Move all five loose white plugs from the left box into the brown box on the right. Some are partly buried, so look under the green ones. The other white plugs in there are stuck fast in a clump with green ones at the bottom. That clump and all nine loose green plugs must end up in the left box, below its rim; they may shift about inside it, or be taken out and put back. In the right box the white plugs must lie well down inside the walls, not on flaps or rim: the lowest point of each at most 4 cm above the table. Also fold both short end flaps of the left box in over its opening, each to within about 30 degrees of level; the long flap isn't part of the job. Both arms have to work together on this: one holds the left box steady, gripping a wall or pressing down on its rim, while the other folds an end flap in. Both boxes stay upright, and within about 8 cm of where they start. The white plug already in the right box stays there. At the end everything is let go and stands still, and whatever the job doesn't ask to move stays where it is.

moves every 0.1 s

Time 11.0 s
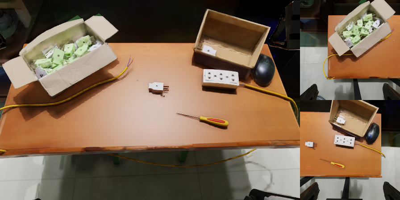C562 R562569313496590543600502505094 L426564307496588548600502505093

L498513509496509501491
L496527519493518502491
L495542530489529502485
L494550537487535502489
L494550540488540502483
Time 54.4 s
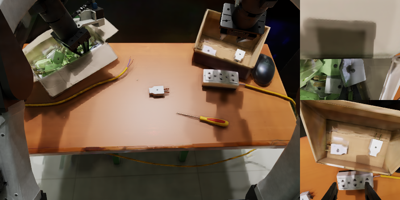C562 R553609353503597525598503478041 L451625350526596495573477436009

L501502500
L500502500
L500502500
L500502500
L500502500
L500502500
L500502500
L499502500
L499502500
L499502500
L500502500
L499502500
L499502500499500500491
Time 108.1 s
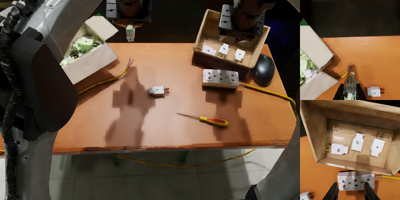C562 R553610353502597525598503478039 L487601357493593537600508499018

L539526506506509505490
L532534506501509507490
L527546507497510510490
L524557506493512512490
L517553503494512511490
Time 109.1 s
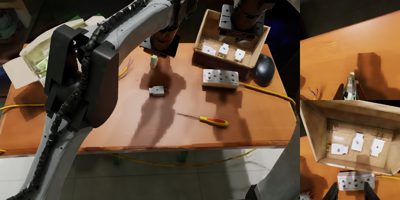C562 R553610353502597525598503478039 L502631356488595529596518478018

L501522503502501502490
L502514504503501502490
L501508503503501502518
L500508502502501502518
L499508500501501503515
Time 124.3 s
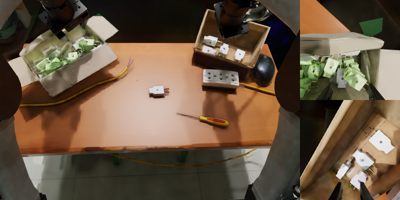C562 R554617366516593533530527408028 L445611359496597526572485568053

R493478483495455493500 L494490509505498503500
R493478483495455493500 L495490509505498502500
R493479482495455493500 L496492507504498502500
R492480481494455493500 L497494505503499501500
R492480480494455493500 L498496503
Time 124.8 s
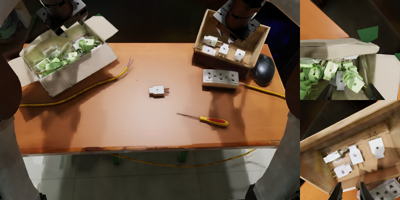C562 R554615360510595530573513432028 L443609361493595529571484568053

R492480480494455494500 L499497501
R493481479494456494500 L500498500
R493481479494456494500
R493482484497467497500
R493483489499478500500
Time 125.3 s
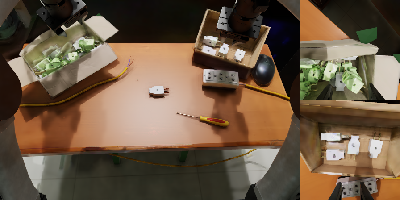C562 R554614355507597524595501468028 L443609361493595530571484568053

R494483493501488502500
R494483495502493503500
R494483496503495503500
R494483497503496503500
R495485498503497503500
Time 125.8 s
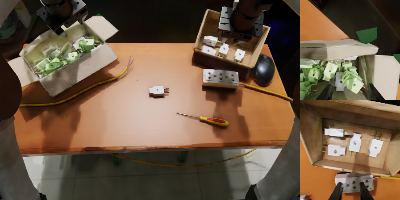C562 R553611353505597524597501478028 L443609361493595530571484568053

R497490498502498502500
R498497500
hold
hold
hold
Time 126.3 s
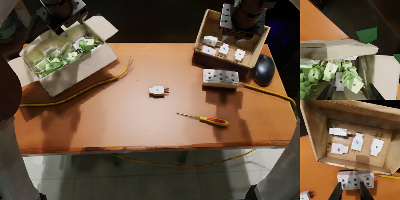C562 R553609353503597525598503479028 L443609361493595530571484568053

hold
hold
L498511504501500501500
L497524509501500502500
L495537513501499504500
L494542517501499505500
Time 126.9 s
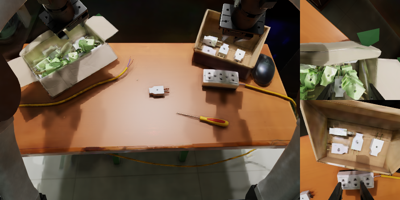C562 R553609353503597525598503479028 L443613362492595532571483568053

L493542517501499505500
L493542515499499505500
L494539511498499504500
L495535509498500504500
L495533506498500504500
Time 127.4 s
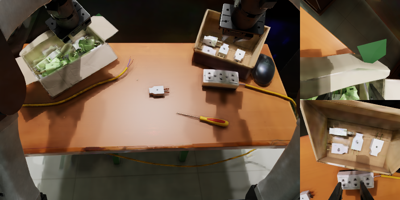C562 R553609353503597525598503479028 L442620367489593535571483568053

L495533504497500504500
L495530502496500503500
L496526501496500503500
L497524500496500502500
L497522499496500502500
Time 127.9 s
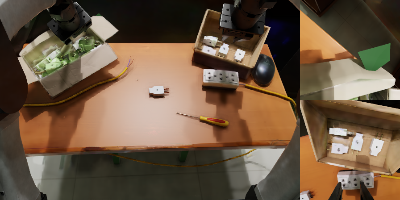C562 R553609353503597525598503479028 L441623368488593536571483568053

L497522498495500502500
L497522498495500502500
L498520498495500502500
L498512498497500502500
L499503499
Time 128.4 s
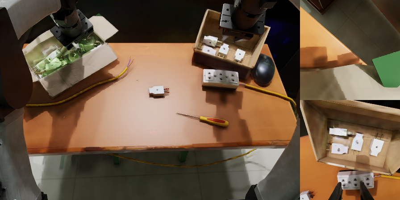C562 R553609353503597526598503479028 L441629367486594531571487569053

L499498500
L500498500
L500498500
L500498500
L500498500
L500498500
L500498500
L500498500
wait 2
L500498500500500500460
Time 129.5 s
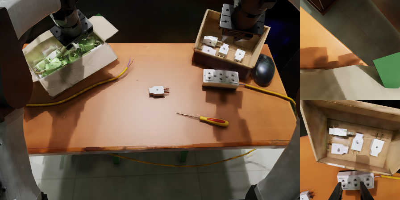C562 R553610353503597525598503479028 L440629367486594531571488569050

L500498500501500500460
L500499499500500500460
L500499500500500500460
L500499499500500500460
L501497497
L502496495
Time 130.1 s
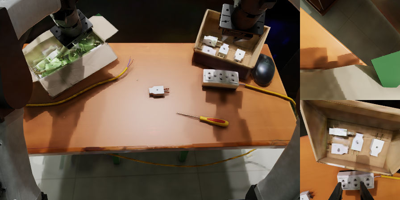C562 R553610353503597525598503479028 L440629367486594532571487569046

L503494494
L504492492
L504488492
L504483492
L504479494
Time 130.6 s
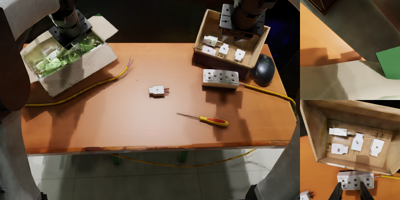C562 R553610353503597525598503479028 L440628365485594531571489569046

L504475496
L504465498
L504455500
L503441500503501499490
L503432498
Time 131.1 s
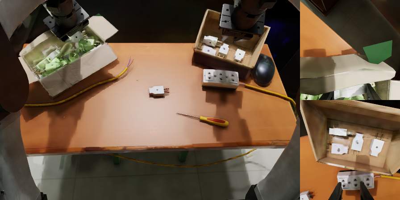C562 R553610353503597525598503479028 L440617366485594531571488569046

L503439495
L502451491
L502474488497500499490
L502488489496500499490
L502496492497500499490
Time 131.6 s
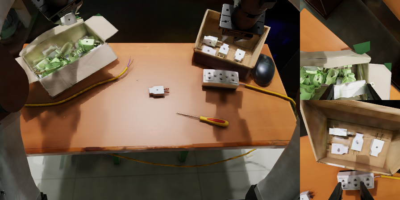C562 R553610353503597525598503479028 L440603365485593533571487569046

L503497496
L503496499
L503495500
L503495500
L503496501
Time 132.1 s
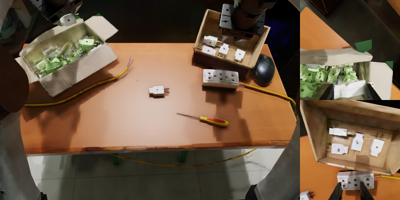C562 R553610353503597525598503479028 L440602364485594531571488569046

L503498501
L503499500
L503499501
L502500500
hold
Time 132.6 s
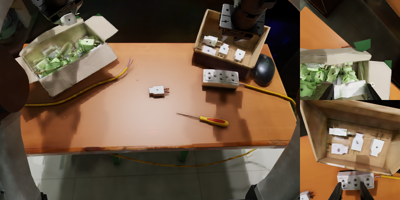C562 R553610353503597525598503479028 L441602364486594531571488569046

hold
hold
hold
L519499497500498498490
L539499493500496497490
L563499488500493495490
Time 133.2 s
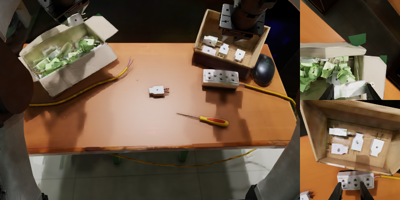C562 R553610353503597525598503479028 L445602364487594532570486570046

L576498484499490494490
L578497482501487493490
L574498483503484492490
L565509484502483493490
L559512487502483493490
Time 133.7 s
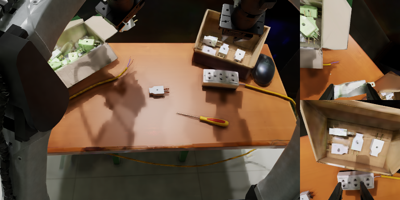C562 R553610353503597525598503479028 L484598356497594535562474574046

L546521492502483494490
L537531497501484495490
L526551501497484498490
L519567502493485500490
L512574503491487501490
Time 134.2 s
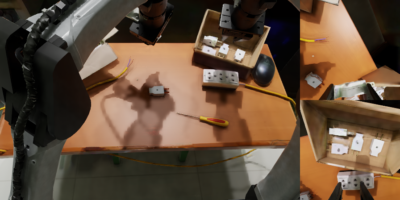C562 R553610353503597525598503479028 L500609353499594533547471583046

L508573502491489502490
L504561501494492502490
L503552501497495501490
L502547500498497501490
L501545501
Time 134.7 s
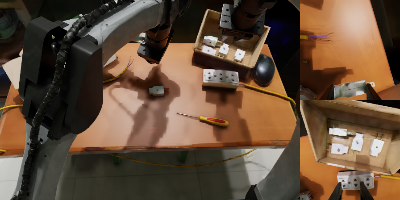C562 R553610353503597525598503479028 L501627352496596528541476588046

L500535502
L499527502
L499522500498500502528
L498520499497500503528
L497520497497500503524
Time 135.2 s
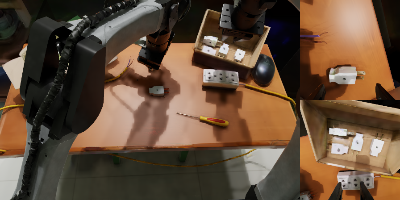C562 R553610353503597525598503479028 L502629354497595530540473588072

L496520496496500503500
L496517496497500503500
L496512497497500503500
L497506498
L498501499
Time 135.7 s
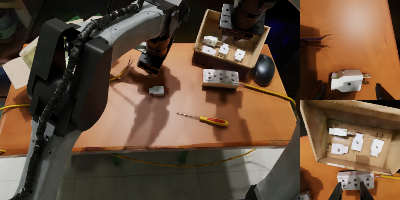C562 R553610353503597525598503479028 L502635353495596527540478589073

L499497500
L499496501
L499496501
L500496501
L500497501
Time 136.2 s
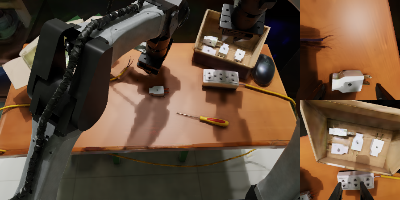C562 R553610353503597525598503479028 L501635353495596526540478589073

L500497501
L501498501
L501498501
hold
hold
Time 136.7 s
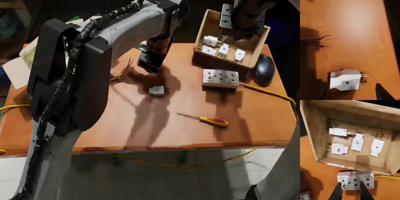C562 R553610353503597525598503479028 L501634353495596527540477589073

hold
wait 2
L499486497
L499470494
R486502506498502501508 L491452494501498500482
R471505512497504502508 L482438495502496500482
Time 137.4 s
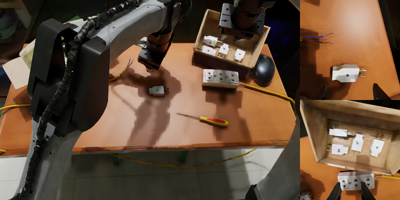C562 R553610354503597525598503478031 L501630353494596526541479589065

R453509518494506503517 L470433494502495500471
R439513518492507503513 L462430495503493500480
R436516509490509503512 L449442495500492502486
R439517499489510503507 L441456495497492505500
R443519484487512502500 L431474492493492507500
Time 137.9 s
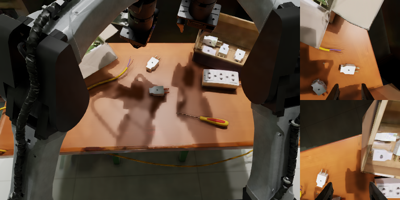C562 R526614363499598520596507473054 L488610352490596525533480592033

R442519477487512502500 L424485490490493509500
R446519473488512502500 L418488488490493509500
R451518473489511502500 L415489487490494509500
R465514478491509501500 L415489486491495509500
R476510484493508500500 L417489486492495508500
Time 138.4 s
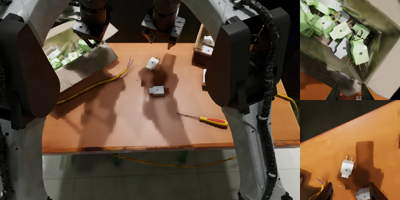C562 R505620357497599510593507463054 L456610351477597510523495597033

R489507489495506500500 L425490487493496508500
R496504491496504499500 L432491488494497507500
R501503493496502499500 L448490489495499506500
R501503493497501499500 L461491489496500504500
R501504494497501499500 L478492491497501503500
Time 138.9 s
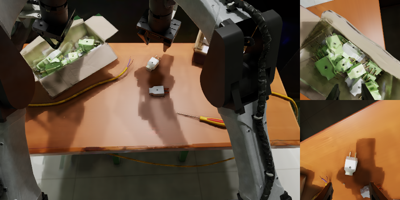C562 R503621356497600509591507459054 L434610349470595502517503598033

R501504494497501499500 L488492492
R501504494497500498500 L493492493
R501504495 L494492494
R500503497 L494492494
R499502499 L494492495
